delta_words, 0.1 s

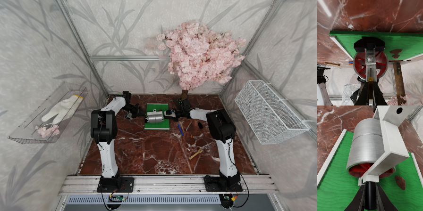R 53 741 496, -86 49 11, -7 -33 94, 16. L -114 694 484, 69 72 4, -4 -1 100, 9. Camera 797, 0 77 64, 100 0 0

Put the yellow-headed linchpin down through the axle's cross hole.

R close 16 L left 5 down 1 away 1 tipaway 0 close 9
